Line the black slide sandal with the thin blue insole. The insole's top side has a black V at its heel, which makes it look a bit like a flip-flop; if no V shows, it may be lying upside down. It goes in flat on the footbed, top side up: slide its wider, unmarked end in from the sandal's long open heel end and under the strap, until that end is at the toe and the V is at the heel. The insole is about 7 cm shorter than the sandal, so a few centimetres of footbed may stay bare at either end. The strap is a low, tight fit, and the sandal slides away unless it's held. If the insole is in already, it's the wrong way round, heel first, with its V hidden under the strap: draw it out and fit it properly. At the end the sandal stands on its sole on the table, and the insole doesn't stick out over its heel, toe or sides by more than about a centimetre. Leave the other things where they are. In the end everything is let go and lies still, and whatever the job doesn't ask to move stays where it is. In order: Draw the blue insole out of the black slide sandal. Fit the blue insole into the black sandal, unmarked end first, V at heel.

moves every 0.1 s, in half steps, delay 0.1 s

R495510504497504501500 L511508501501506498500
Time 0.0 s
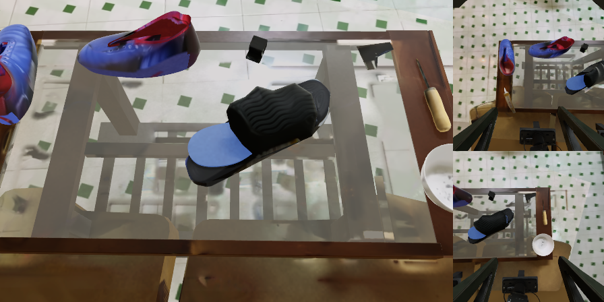C566 R567561300502588547600499498092 L427560302496587549600503502092

R490518511496508503500 L520518501501512498500
R482538522491518504500 L541532504506524497500
R476552533489526508500 L562538503509536496500
R483544527490526506500 L554522497509530496500
R486546527487530507500 L557524499510532494500
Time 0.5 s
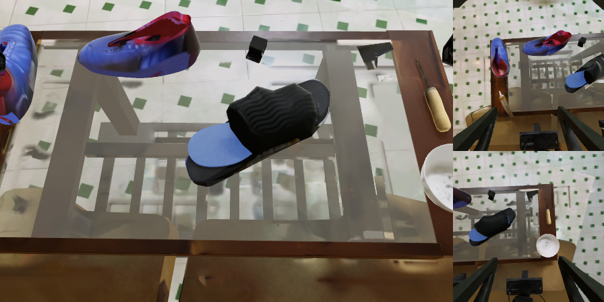C566 R563567303502590543600501494092 L431568303502588548600502492092

R481548531489534508500 L564530502513536493500
R482546529490530506500 L562530499508536493500
R480554530487532507500 L564532498508538493500
R478554534487536507500 L569534502511542492500
R480548530490532506500 L563528497511536492500
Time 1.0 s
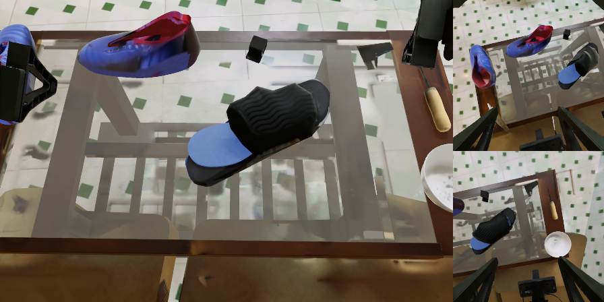C566 R559576309504593535598504479092 L441577305514586550596500473092

R480554530488534505500 L564530498509538491500
R477554531488534505500 L571532499512542490500
R480548530490530506500 L564528498511538492500
R479552532490532506500 L565532496509538491500
R476554533490534506500 L571532499511542492500
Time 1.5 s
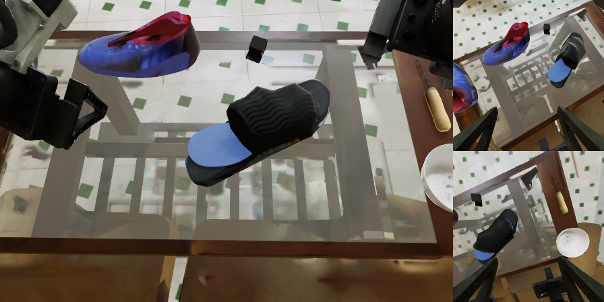C566 R554586314505596526593505463092 L452588306528583548588498452092

R476550528491530504500 L563528497509538491500
R474552532488532505500 L565534496507538490500
R474550536490534506500 L570542501507542490500
R477542535493530505500 L563540497504538493500
R474538541495532504500 L564544495504538493500
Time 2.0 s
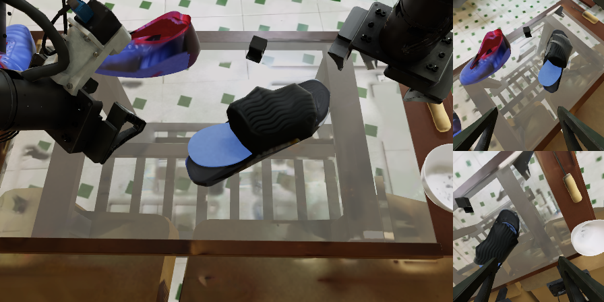C566 R549599319505599514585503447092 L464596307541580544575498434092

R469536547496532507500 L569542498507542490500
R470532543497528505500 L562538494505538491500
R469540542494530508500 L565542493503540490500
R466538543495530509500 L567538497507540490500
R465536540495528509500 L564538495505538491500
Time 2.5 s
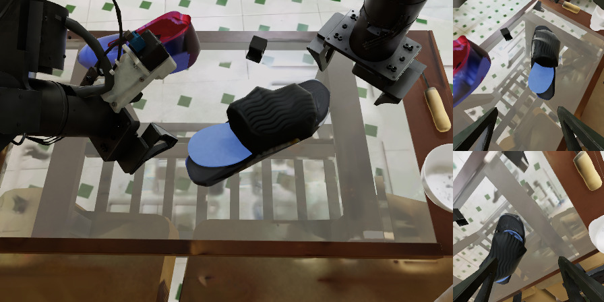C566 R545608325504600506575501434092 L474606308552577537559499419092

R468534535496526507500 L555534490504534493500
R472528532496524507500 L548526494505530491500
R473522529497520505500 L545522492505528491500
R475520525497518505500 L539518491502524492500
R478516520498514504500 L534514491502522492500
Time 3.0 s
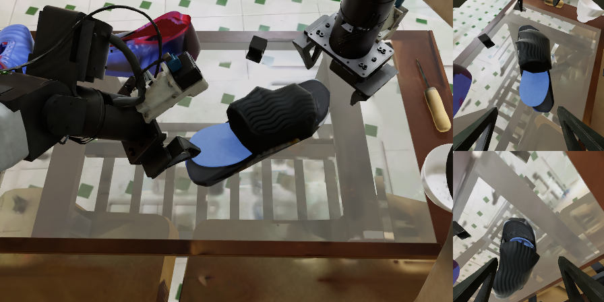C566 R541615330501600501565500424092 L483613308560575528544499410092

R482510518500512504500 L526506493504516493500
R484508517501510503500 L525504495503516495500
R484508517499508502500 L526506493503516495500
R483512516498508504500 L527506496503516495500
R483514516498508504500 L526504498504514493500
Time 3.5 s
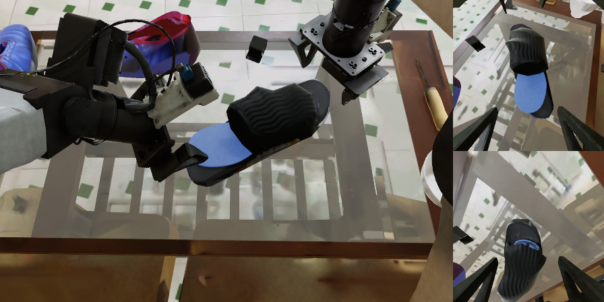C566 R539617332500600500561500421092 L486617308562575524537499407092

R485512512498508504500 L524500497504514493500
R487506511499506502500 L520498497502510492500
R488502510 L516494495501508494500
R488500510 L515494497501508494500
R489500508 L514494496501508494500
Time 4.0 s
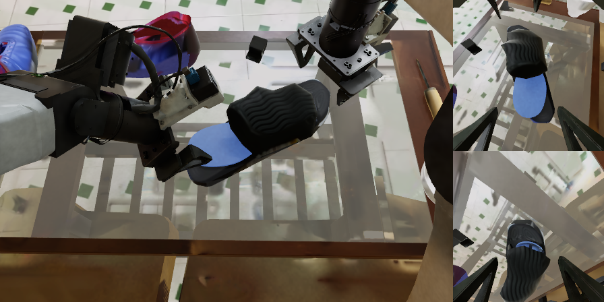C566 R538619333499600499558500419092 L487618308563574523534500406092

R489502508 L514494496501508494500
R493502505 L511494497500506496500
R496502503 L509494500
L505494503
L503494504
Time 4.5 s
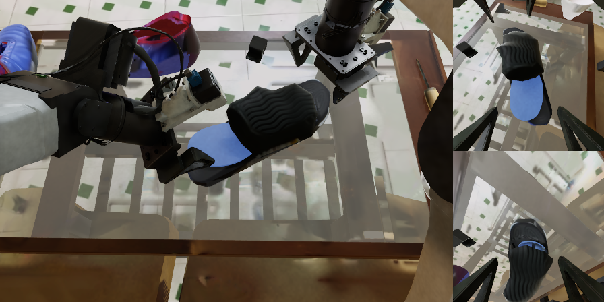C566 R537619334499600499558500418092 L489618307566573520531498405092

L502494505
L502494505
L502494505
L502494505
L500494504
L498498504
hold
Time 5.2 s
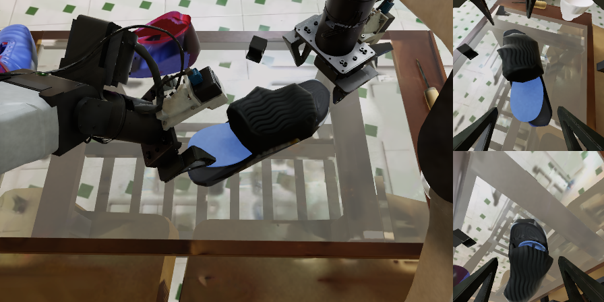C566 R537619334498600499558500418092 L489617308566572521531499405092

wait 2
R501510503 L504508505
R503522506 L511518508
R505540507500498500500 L521532511502498501500
R505552507 L524540510
R509554496496496498500 L516542504496494503500
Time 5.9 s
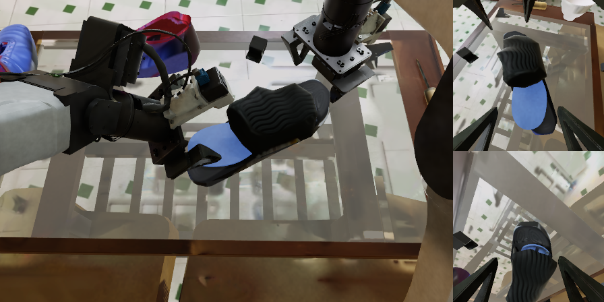C566 R537622336498600501558502418092 L492619310567571522529502404092

R510552489492496498500 L506548497492492503500
R510544489494496499500 L502546492491492504500
R509540491 L499548486491494504500
R510536489 L498546483491496504500
R511528488 L493538483491496504500
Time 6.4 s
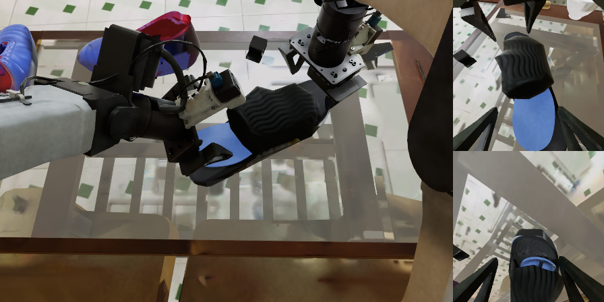C566 R537629336498600500558501419092 L496623313568570523530503405092

R511526488 L493536483491496504500
R510528489 L495536484491496504500
R510530489 L493538483491496504500
R509530487 L494538481491496504500
R509528487 L493534483493494505500
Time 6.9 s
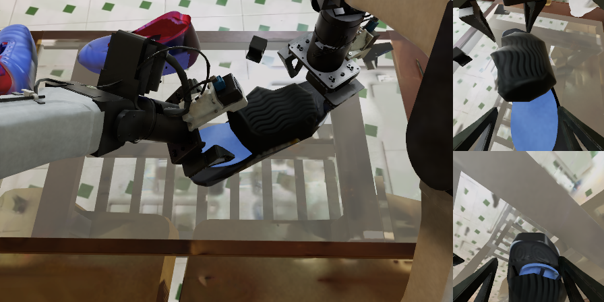C566 R537631336498600500558501419092 L497626313568570523530502405092

R509526487 L492532480493496505500
R511524488 L490528481493496505500
R511522488 L489528483493496505500
R511522488 L489526483493496505500
R509522487 L491526484493496505500
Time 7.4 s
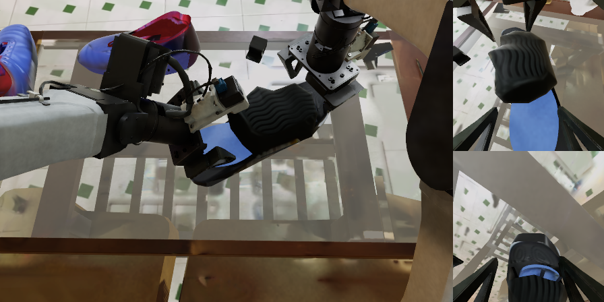C566 R537632336498600501558502419092 L497627313567570523530502405092

R509522487 L491520486494496503500
R507520488 L495512493
R506516489 L497506496
R504504500
R504498502
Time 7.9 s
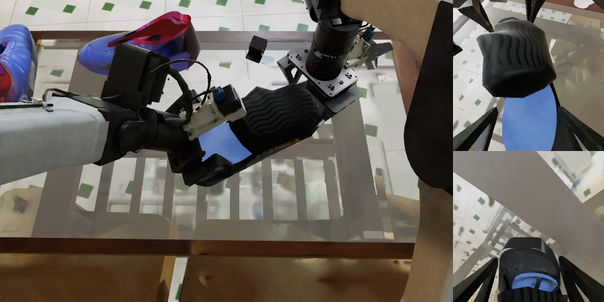C566 R537635335499600498560499420092 L496630311566572522532500405092

hold
hold
hold
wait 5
R502498501501502498460 L500500500500500500460
R502498501501502498460 L500500500500500500460
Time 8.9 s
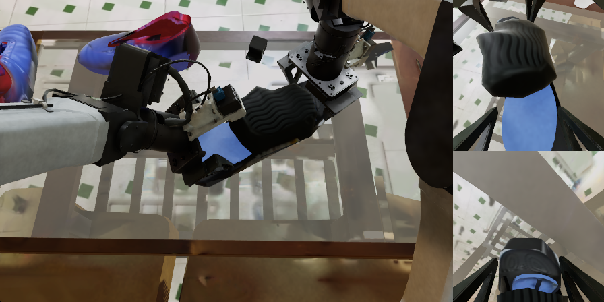C566 R537635335498600498560500420085 L496630310566572522532500405084

R504496497499500497460 L499500502500500500460
R504496497499500497460 L499500502500500500460
R504496497499500497460 L499500502500500500460
R503496499 L492498498
R502496501 L487498495
R502496501 L472498485
R502496501 L457498475
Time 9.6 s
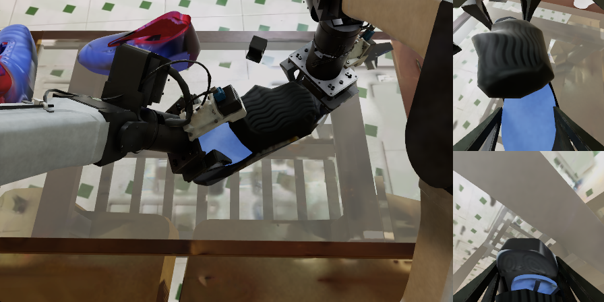C566 R537635335498600499560500420077 L496630310566572521532499405076

R502496501 L437496465
R502496501 L427494462
R502496501 L425492458
R502496501 L424492460
L426492461506504501490
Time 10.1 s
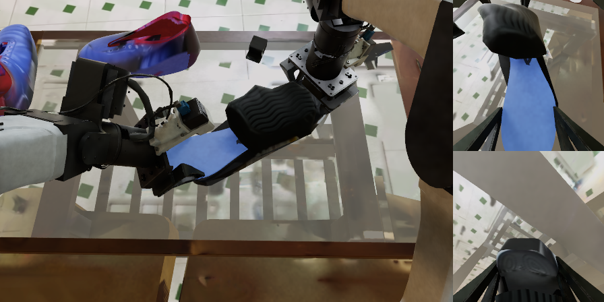C566 R537635335498600499560500420077 L483630304566572521533497406076

L426492461508504502490
L424490460508504502490
L424488460508506502490
L446488474511508501490
R500498504 L448484475513508500490
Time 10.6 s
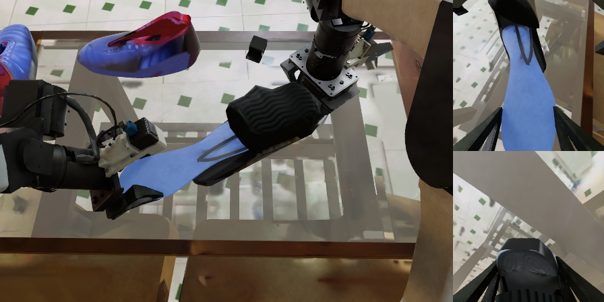C566 R537635335499600498559499420077 L467630295566573520535494406076

R500498504 L442476469513508500490
R498498504 L445474476513508500490
R498498504502500501505 L464466490518510500490
R498498504 L477454501520510501490
R496498503501500503509 L477428508518504500490
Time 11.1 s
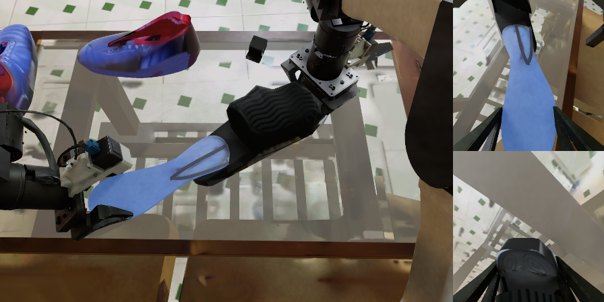C566 R538635335500600498559499420077 L458629287566573516534491406076

R496498503 L475406518519500499490
R496498503501500503514 L487394529514494496490
R496498503 L503392533508490493490
R495500502500500504496 L507414531508490493490
R492500503502500505504 L518414530502482488490
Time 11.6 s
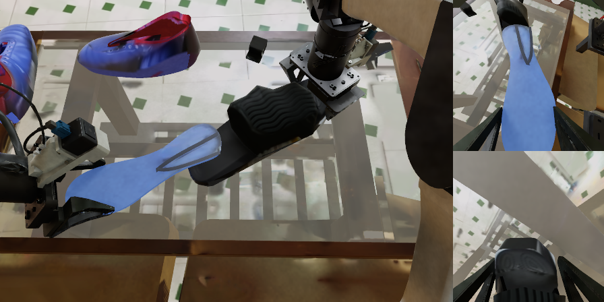C566 R538635335501600498559498420088 L455615287566573517536489407076

R492500503502500505507 L531408527493480483490
R493500501500500504506 L529412527495482484490
R497498501 L532406528491478482490
R501496503 L539402525488476480490
R503496504 L534414522491480482490
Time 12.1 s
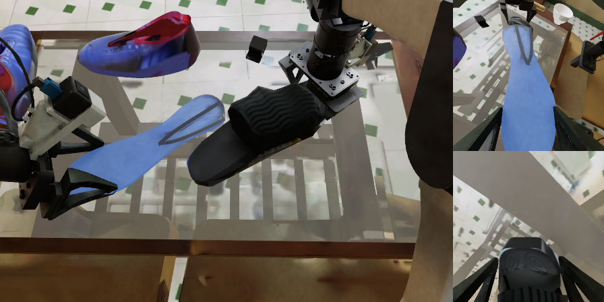C566 R538635335500600498559499420091 L459604290569571518544479413076

R509490505 L534410520491478479490
R515488506 L538408518485476476490
R513490505 L533418515491480479490
R513486505 L534420513491480479490
R512482502 L533424511491482479490
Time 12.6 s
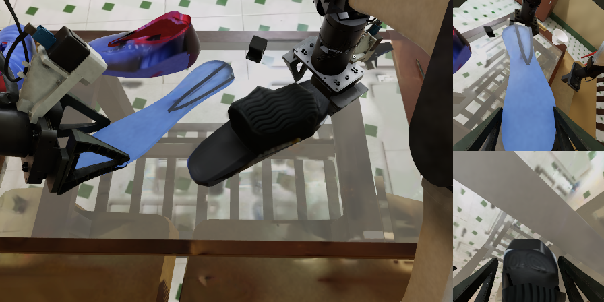C566 R539633336499600499559500419091 L465593293572567519553466422076

R513482505 L533422511491484479490
R512486504 L525430509496488482490
R514470503 L533424511492486480490
R514452503 L541416513488482476490
R512460507 L533424511493486478490
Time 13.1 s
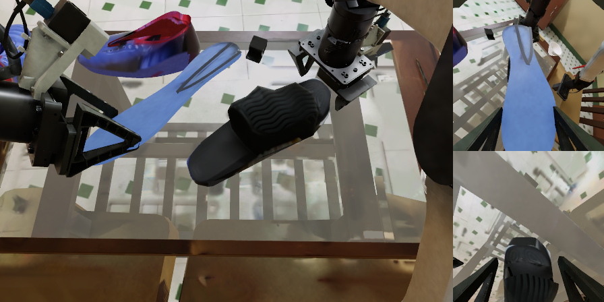C566 R541628336499600498559499419091 L470586295575563520556454432076

R507476508 L520440504498490483490
R503492499 L512452499504496488490
R502494496 L509456500509498491490
R503494499 L509456500513500493490
R503494499 L507458499513502493490
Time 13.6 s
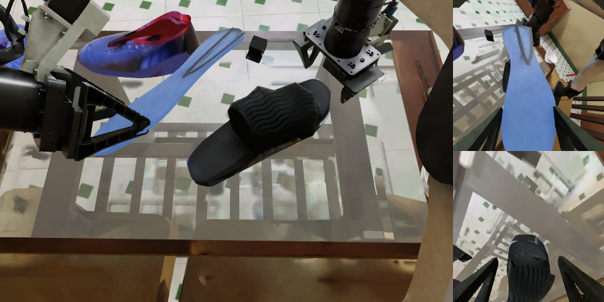C566 R542625338499600499559500419091 L472583296577560520558446439076

R503496499 L507464499510502494490
L504480500506502497490
L501492498
hold
hold
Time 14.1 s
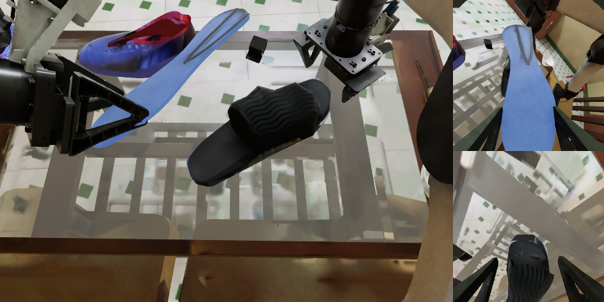C566 R543625338499600499560500420091 L473578296579557523556448436076

R503472499502500501500 L514486503492494494490
R509444500503502504500 L528470508483488484490
R507426504511504513500 L539460512475484478490
R502422505519504519500 L540458510468480474490
R493430492524506528500 L542464506465480472490
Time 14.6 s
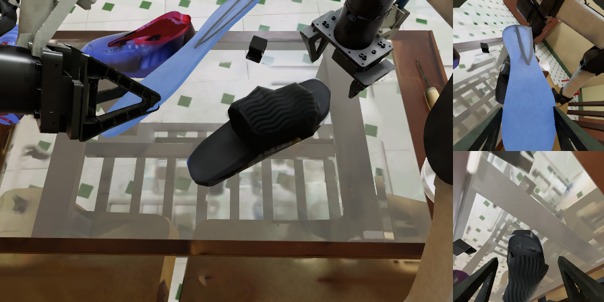C566 R544618337496600499558502419091 L478573298582552524554441440076

R483442480525506538500 L542470506460480472490
R479458471522506543500 L542480502456480472490
R477464467521504545500 L540492501453480473490
R473466465522502548500 L538506497449482473490
R469462464524500549500 L538518497446482474490
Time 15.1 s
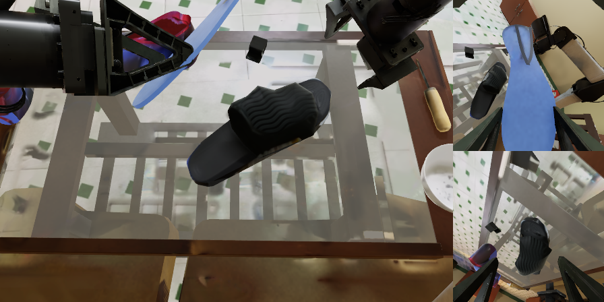C566 R544605334474595519550530419091 L488563300589539526546425452076

R470460462524498549500 L537528499444484473490
R469458461524496549500 L535532498443484475490
R469458461526496550500 L535534498442486476490
R468458458526494550500 L535536498442486476490
R468456454525492552500 L534540500444486477490
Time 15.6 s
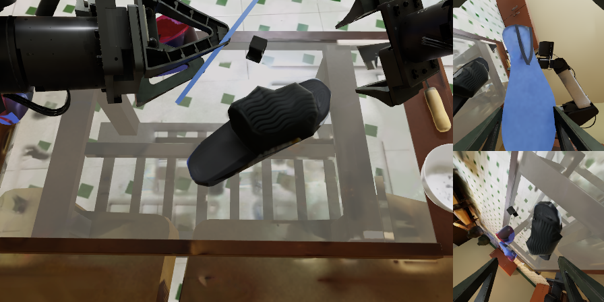C566 R542596327450578538536559427091 L497562300594525524532410471076

R468456454525492552500 L533546502441486478490
R469454452525490552500 L531550505443486479490
R468454449525488552500 L532554508442486481490
R469452447525488552500 L530562511441486483490
R470456446520486547500 L528568515442486485490
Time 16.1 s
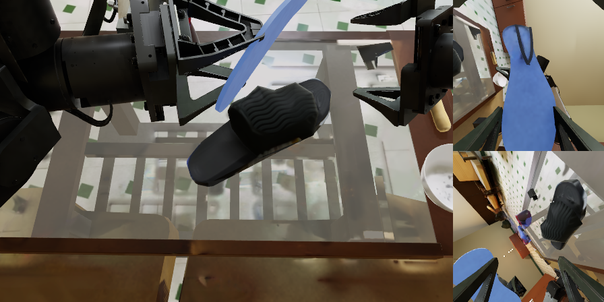C566 R539586320431551551519581445091 L506561298597511519513401491076

R472468454513488541500 L520566517448486491490
R478474461509488534500 L515560519454488494490
R480482465505488530500 L511554517462488496490
R483484468504490527500 L511552517468488497490
R485488472504492522500 L509554516470488498490
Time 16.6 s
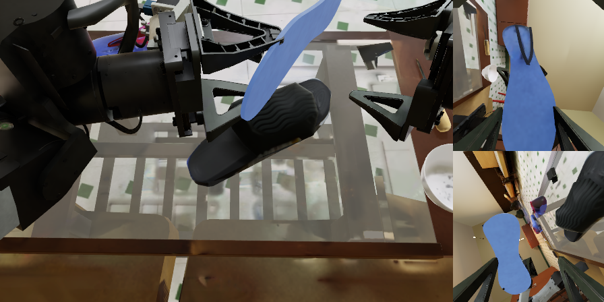C566 R537578313421529553505591458091 L510565298598506518504401511076

R486492475500492521500 L507552517473488499490
R490500481496494516500 L502550517477490501490
R491502482496494516500 L503548515479490500490
R491500482499494515500 L503548515481490501490
R491498479501494516500 L506550514479490500490
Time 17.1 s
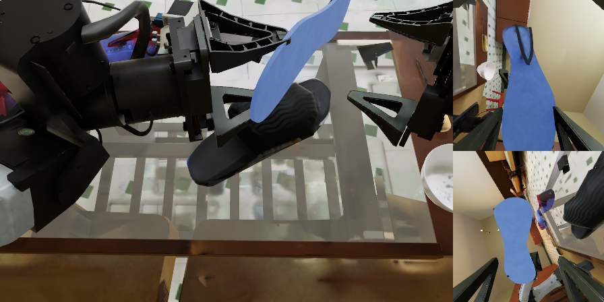C566 R536575310417520553499593463091 L512566298598503518500402518076

R491502482497494514500 L503548515481490501490
R492508485493494514500 L499548515482490504490
R494512490493496510500 L496546516484490505490
R495512493492496507500 L496544516488490505490
R495512493493498505500 L497544514488490505490
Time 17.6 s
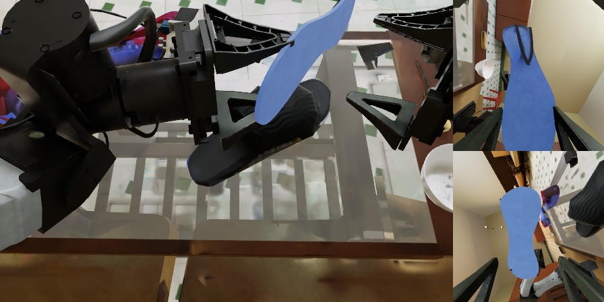C566 R535573308416515552496594465091 L513566298598502517498402522076

R496510495495498506500 L496544516488490505490
R496510495495498506500 L497534514491490504490
R497506496495498504500 L498518508496494503490
R498504499 L498506504
hold
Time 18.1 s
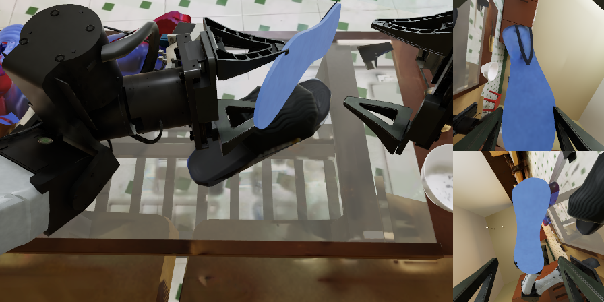C566 R534574308415514551494593463091 L513572300598505521499404527076

hold
hold
hold
R492506507
R482508513497498501500
R467512523494498503500
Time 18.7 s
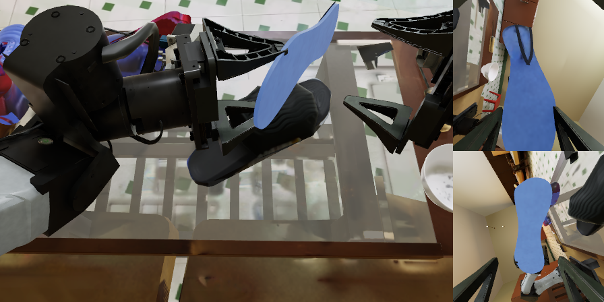C566 R534574308415514551494593465091 L513572300597506522499404527076

R457516530491498504500
R466518525486502506500
R472518524484504505500
R475514521487506502500
R475512521490504502500
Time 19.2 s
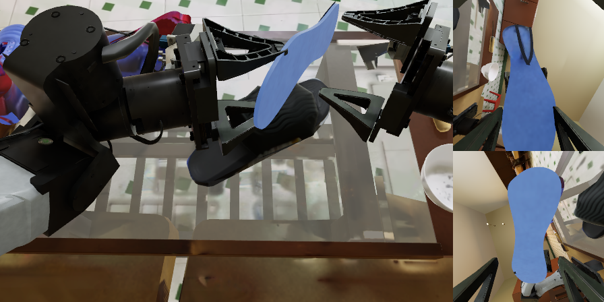C566 R527576312413512547493593464091 L513572300597506522500404527076

R484512518493504501500
R486510518496506500500
R485508515496506498500
R484508514
R488508514
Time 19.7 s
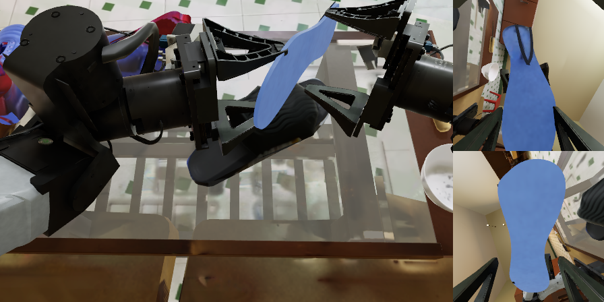C566 R524577314413512547492592462091 L513572300597506522500404526076

R488506514
R488506514
R490506511
R494506511
R498504508
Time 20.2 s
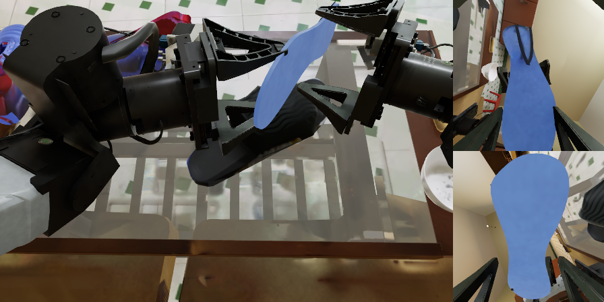C566 R522577315413513548492592461091 L513572300597506522500404526076

R496502507
R496502507
R496502507
R497502505
R500500504
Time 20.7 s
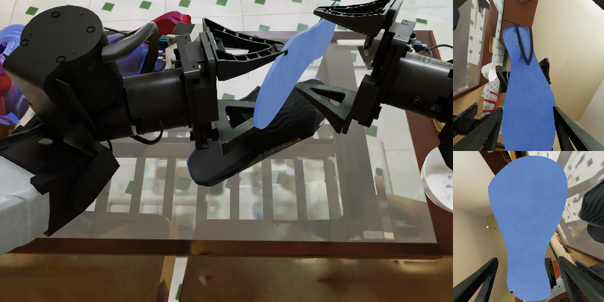C566 R522578316414514548492592461091 L513572300597506522500404526076

hold
hold
hold
hold
R500498500502498501460
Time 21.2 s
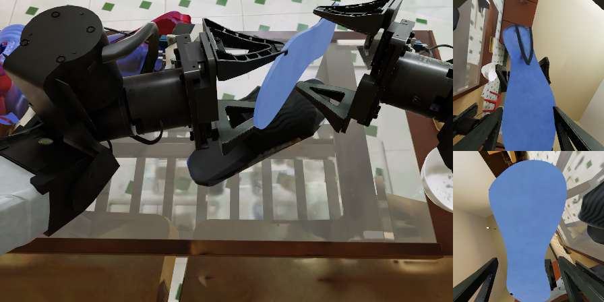C566 R522578316414514549492592461091 L513572300597506522500404526076

R500498500502498501460
R498498499500498500460
R499498497499498502460
R501498498500500500460
R501498498 L500500500498500499516
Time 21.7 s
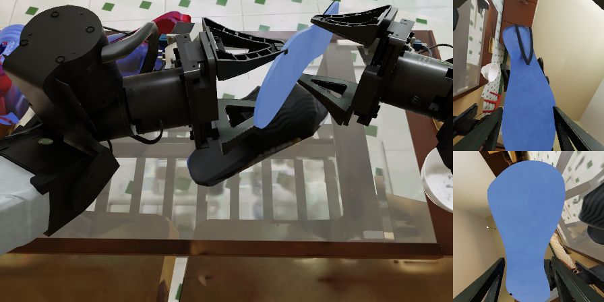C566 R522578316414514549492592461071 L513572300597505522499403526076

L500500500498500499516
L500500500498500499514
hold
hold
R500496500
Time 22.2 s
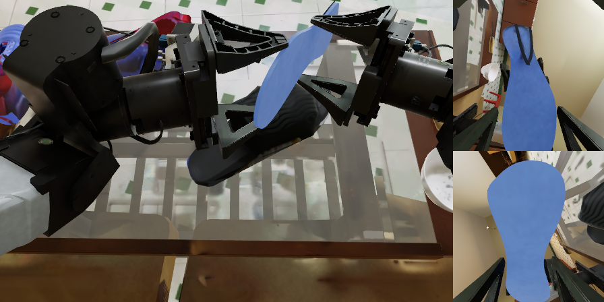C566 R522578316414514549492592461071 L513572300597505522499403526091

R500496500 L486500497
R500496500 L471500494
R500496500 L446496487
R500496500 L423486482
R500496500 L428484478
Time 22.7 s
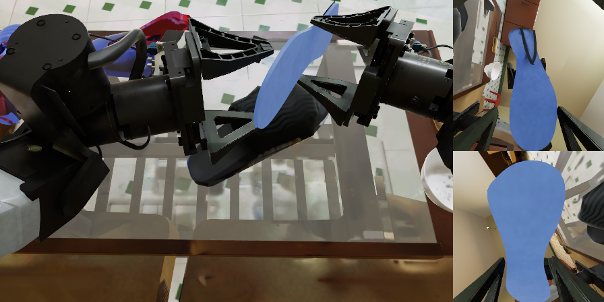C566 R522578316414514549492592460071 L508573299597506523499404528091

R500496500 L444486477504506500500
R500496500531494485490 L470488484499508502500
R500496500561490466490 L488486493495506504500
R500496500586486453490 L500476504488506510500
R500496500599484446490 L504454518488506514500
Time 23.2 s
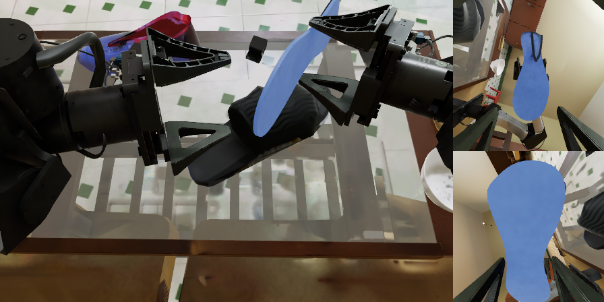C566 R521578316414514549501596473071 L499575296597511521502408538091

R500498500605484442490 L507430529493508514500
R502498501609484440490 L509432534492508516500
R502498501610484438490 L510440537486508518500
R500500500610484438490 L510442537485510519500
R502498501611484436490 L511440540485510519500
